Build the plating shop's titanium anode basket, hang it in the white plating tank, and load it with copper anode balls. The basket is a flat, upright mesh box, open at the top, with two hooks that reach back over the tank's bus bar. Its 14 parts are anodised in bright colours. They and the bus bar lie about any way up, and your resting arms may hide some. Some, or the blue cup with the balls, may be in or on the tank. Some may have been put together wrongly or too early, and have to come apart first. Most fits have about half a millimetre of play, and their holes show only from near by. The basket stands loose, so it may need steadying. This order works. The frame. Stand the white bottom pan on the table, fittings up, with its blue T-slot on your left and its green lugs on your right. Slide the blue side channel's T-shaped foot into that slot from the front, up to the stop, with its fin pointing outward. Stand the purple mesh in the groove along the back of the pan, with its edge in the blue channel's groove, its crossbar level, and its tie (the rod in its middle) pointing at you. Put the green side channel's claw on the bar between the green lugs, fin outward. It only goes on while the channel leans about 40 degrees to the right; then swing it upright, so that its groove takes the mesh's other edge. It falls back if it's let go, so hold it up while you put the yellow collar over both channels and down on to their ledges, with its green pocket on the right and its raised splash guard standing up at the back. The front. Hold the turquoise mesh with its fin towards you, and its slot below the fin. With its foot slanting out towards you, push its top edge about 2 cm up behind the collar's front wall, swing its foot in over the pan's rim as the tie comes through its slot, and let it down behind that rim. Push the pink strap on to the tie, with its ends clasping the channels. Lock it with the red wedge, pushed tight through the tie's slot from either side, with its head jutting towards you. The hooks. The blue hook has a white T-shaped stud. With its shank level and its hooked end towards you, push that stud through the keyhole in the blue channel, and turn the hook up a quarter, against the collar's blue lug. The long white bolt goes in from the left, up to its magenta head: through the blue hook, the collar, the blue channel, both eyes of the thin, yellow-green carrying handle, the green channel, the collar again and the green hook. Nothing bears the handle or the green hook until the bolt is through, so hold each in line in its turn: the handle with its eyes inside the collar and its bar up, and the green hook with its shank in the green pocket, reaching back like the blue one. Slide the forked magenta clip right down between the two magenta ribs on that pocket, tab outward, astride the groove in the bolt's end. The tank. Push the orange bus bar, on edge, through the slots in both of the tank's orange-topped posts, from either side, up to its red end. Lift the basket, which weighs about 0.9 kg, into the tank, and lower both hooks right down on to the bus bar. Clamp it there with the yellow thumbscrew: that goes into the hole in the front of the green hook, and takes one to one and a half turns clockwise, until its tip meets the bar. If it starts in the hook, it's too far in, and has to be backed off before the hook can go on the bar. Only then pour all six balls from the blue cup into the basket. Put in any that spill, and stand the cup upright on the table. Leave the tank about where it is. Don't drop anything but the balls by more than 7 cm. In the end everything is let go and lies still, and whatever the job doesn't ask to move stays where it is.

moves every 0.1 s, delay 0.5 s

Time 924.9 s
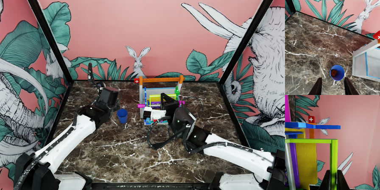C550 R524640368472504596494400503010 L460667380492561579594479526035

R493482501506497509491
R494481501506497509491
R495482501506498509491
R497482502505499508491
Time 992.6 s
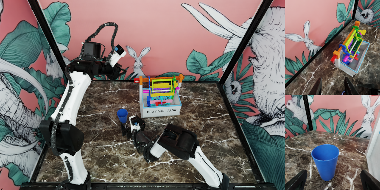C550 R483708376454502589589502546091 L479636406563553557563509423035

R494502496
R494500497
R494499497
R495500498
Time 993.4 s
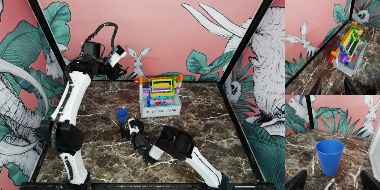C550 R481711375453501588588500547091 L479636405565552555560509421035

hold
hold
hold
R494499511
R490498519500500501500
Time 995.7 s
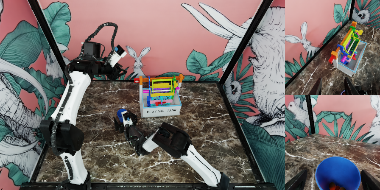C550 R472708386452497588588501548091 L479636405565552555560509421035

R501502501
hold
hold
hold
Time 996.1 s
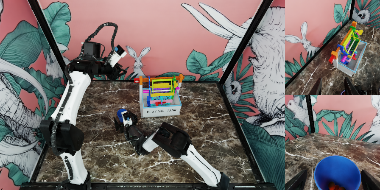C550 R472709386452498588588501548091 L479636405565552555560509421035

hold
R499499499
R499499499500500500460
R499499499500500500460
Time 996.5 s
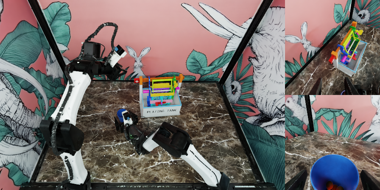C550 R472710387453499588588500547091 L479636405565552555560509421035

R500499499500500500471
R500499500500500500484
R500499500500500500484
R500499500500500500484
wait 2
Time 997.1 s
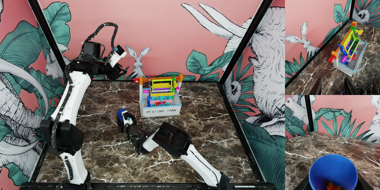C550 R472710387453500588588500547060 L479636405565552555560509421035

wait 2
R500492500
R501484500
R502475500500502498490
R503465500500504496490
R510452501501507493490
R517438502502510491490
R526429503503513490490
R534428504504514488490
R544438505504515486490
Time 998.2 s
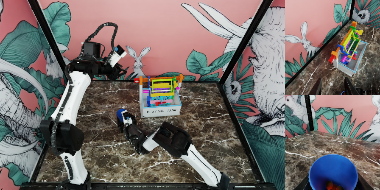C550 R472710387453502588588499547060 L479636405565552555560509421035

R553450507503517483490
R555463509502516483490
R556469511501516484490
R553471509501514486490
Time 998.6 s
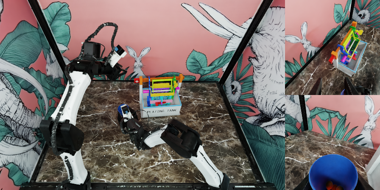C550 R476696388460507592591490540060 L479636405565552555560509421035

R551472508502513486490
R551471507503513486490
R549471507503513487490
R551472508503514487490
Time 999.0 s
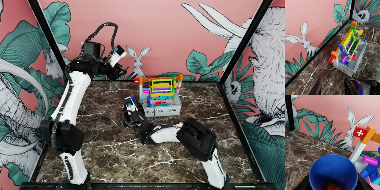C550 R488682390474510596593476528060 L479636405565552555560509421035

R552473508503514486490
R547476506503513487490
R548478507503514486490
R548479506503515484490
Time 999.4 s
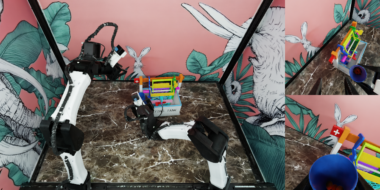C550 R502678393487514598591462518060 L479636405565552555560509421035

R538482503503512488490
R538482503503514487490
R535481502504514487490
R530481501504513489490
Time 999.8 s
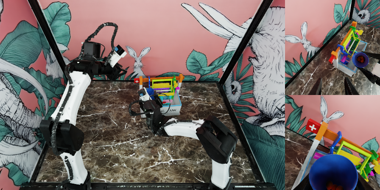C550 R514674397500514599586450507060 L479636405565552555560509421035

R529482502504514488490
R527482502505514488490
R523483502505513489490
R520486503505513491490
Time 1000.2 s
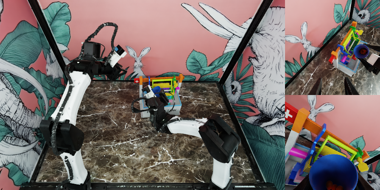C550 R524673400513513598578438498060 L479636405565552555560509421035

R518489504504512492490
R516489504504511492490
R515487503504510494490
R514486504505510494490
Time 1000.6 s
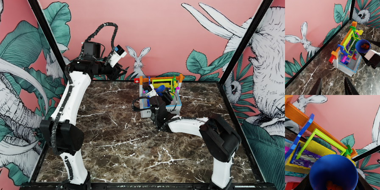C550 R530671401524510597568427490060 L479636405565552555560509421035

R513486504505511494490
R510488503505509496490
R508488501504507498490
R507488500504505500490
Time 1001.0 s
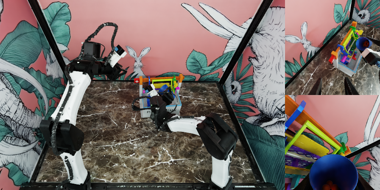C550 R534671402533506594559420485060 L479636405565552555560509421035

R506488500504503501490
R505489500504503502490
R504490500503503502490
R503492500503502502490
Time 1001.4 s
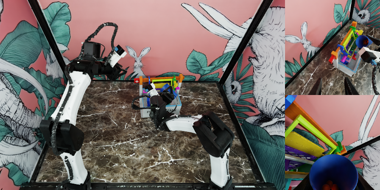C550 R536671403539502592551416480060 L479636405565552555560509421035

R502494500
R502497500
hold
hold
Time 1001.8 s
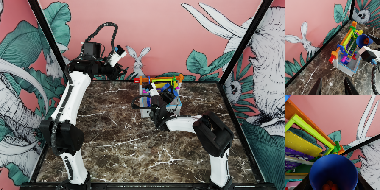C550 R537670403541501591550416478060 L479636405565552555560509421035

hold
hold
R499503503498500497490
R499505506497499495490
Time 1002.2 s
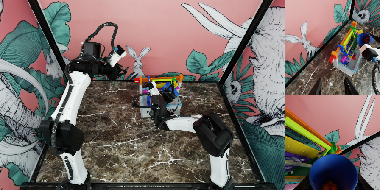C550 R537668403542499591551418475060 L479636405565552555560509421035

R498505506497499495490
R497507508496499494490
R496508508496499494490
R495508508496498494490
R495509508495498491490
R495510507494498489490
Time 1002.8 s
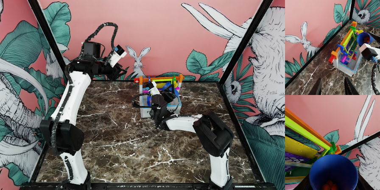C550 R538668403543499590550417476060 L479636405565552555560509421035

R494509507493498487490
R494508506493498487490
R495505505495498491490
R496504504497498494490
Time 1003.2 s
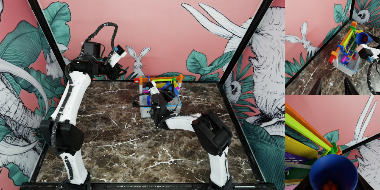C550 R538669405543499590546414477060 L479636405565552555560509421035

R496503503498499497490
R496503503
R496504503
R497505503
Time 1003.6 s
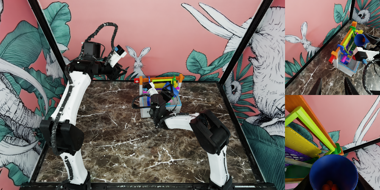C550 R537671406543500590536408483060 L479636405565552555560509421035

R497505502
R498503501
hold
hold
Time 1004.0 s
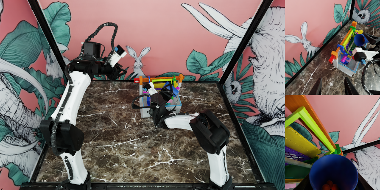C550 R537670407543500590533407484060 L479636405565552555560509421035

hold
hold
hold
hold
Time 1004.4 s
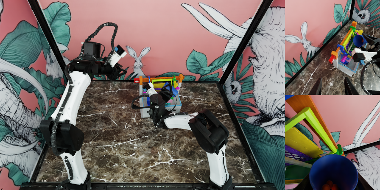C550 R537671407543500590533407485060 L479636405565552555560509421035

hold
hold
R499499501499499497490
R498499503498499495490
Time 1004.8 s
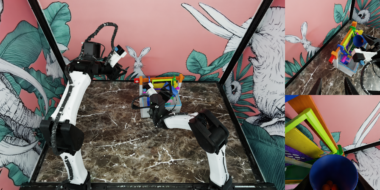C550 R536672407542500591533407485060 L479636405565552555560509421035

R497498504497499493490
R497499505497499492490
R498501504497500492490
R498504503496500492490
R499504502497500493490
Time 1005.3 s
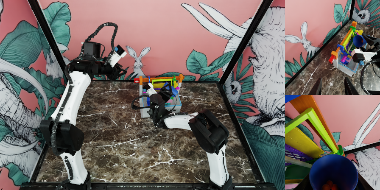C550 R536672407542501591531406486060 L479636405565552555560509421035

R500502501497500493490
R499501501497500494490
R499501501497500494490
R499501501497500494490
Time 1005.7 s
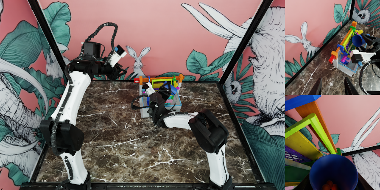C550 R535671408541500591525404489060 L479636405565552555560509421035

R499502501497500494490
R499502501497500493490
R498502501497500493490
R498502501497500493490
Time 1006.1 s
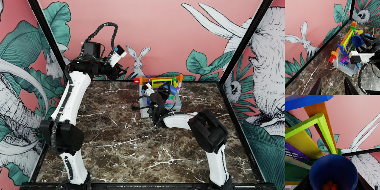C550 R535671408541500591519402492060 L479636405565552555560509421035

R498502501497500493490
R498501501497500493490
R498501501497500493490
R498501501496501493490
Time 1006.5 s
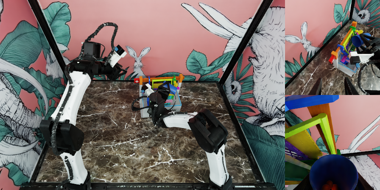C550 R535670409541500591514401494060 L479636405565552555560509421035

R497502501496501493490
R498503501496501493490
R499504501496501493490
R499505500495501491490
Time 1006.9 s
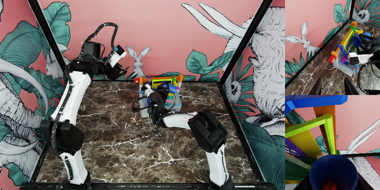C550 R534670409541500591507400497060 L479636405565552555560509421035

R498504501495501490490
R498502501495501489490
R498502501494501489490
R498502500494501488490
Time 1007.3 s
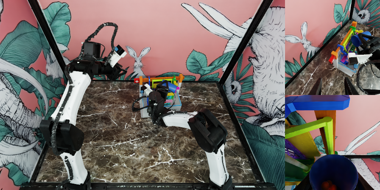C550 R534669410541500591502400500060 L479636405565552555560509421035

R497502500494501488490
R498503499495501491490
R498504499497501494490
R499504499498501496490
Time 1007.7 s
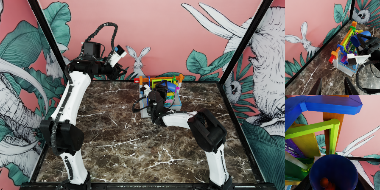C550 R533669410541501591493400504060 L479636405565552555560509421035

R499504499
R499503498
R499503498
R499502498
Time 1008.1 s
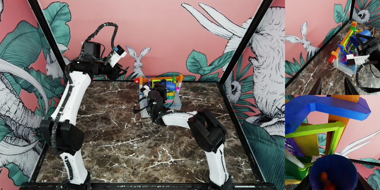C550 R533669411541501591484402508060 L479636405565552555560509421035

R499501498
R499501499
hold
hold
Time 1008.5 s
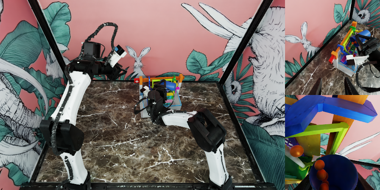C550 R533669411541501591482402510060 L479636405565552555560509421035

hold
hold
hold
hold
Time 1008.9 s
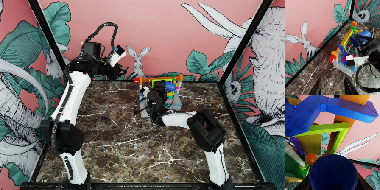C550 R532670410542501591481402510060 L479636405565552555560509421035

hold
hold
hold
hold
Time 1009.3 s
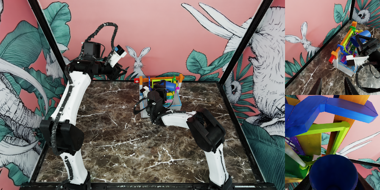C550 R532670410542501591482402509060 L479636405565552555560509421035

hold
hold
hold
hold
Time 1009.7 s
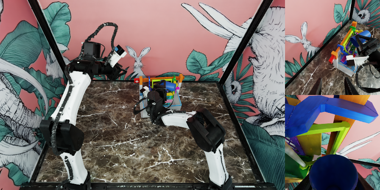C550 R532670410542501591482402509060 L479636405565552555560509421035

hold
hold
hold
R501500498503500508490
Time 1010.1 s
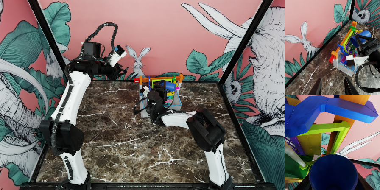C550 R532670410542501591482402509060 L479636405565552555560509421035

R502500495507500515490
R504500493510500521490
R505500491511500524490
R507498489512500526490
R507494487513500527490
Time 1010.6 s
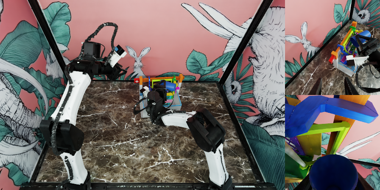C550 R532670410542501591482402509060 L479636405565552555560509421035

R508488486515500528490
R509483485516501529490
R503480484512497530490
R498480483508492530490
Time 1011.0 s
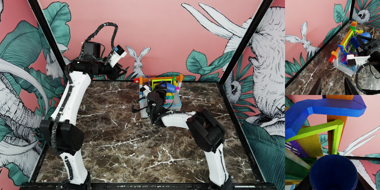C550 R533671410541501591499400502060 L479636405565552555560509421035

R489482482505488529490
R482487482502486528490
R470496481500484527490
R463504479498484525490
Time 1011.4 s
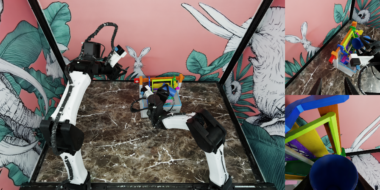C550 R534673407541502591522403492060 L479636405565552555560509421035

R473506483497488518490
R473505484498489517490
R472501486499490518490
R473499487499491517490
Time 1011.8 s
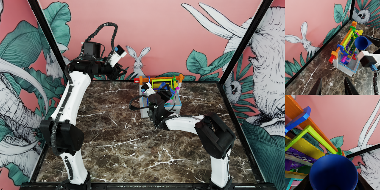C550 R530668403531505595549414488060 L479636405565552555560509421035

R466501486499490518490
R462502488499489518490
R461504490500490518490
R459511491499490518490
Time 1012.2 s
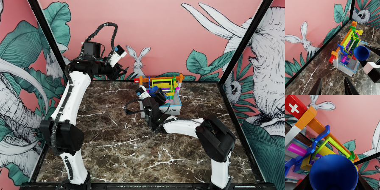C550 R520671398517511598565424497060 L479636405565552555560509421035

R458516491499489518490
R460513492500490519490
R459510493501490520490
R458508494501490521490
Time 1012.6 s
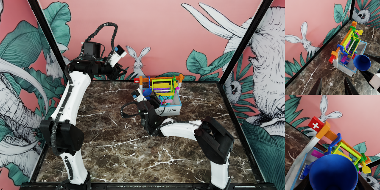C550 R509672394505513599576436504060 L479636405565552555560509421035

R459508494501490522490
R461513494501489522490
R463517494501488523490
R468515495501489521490
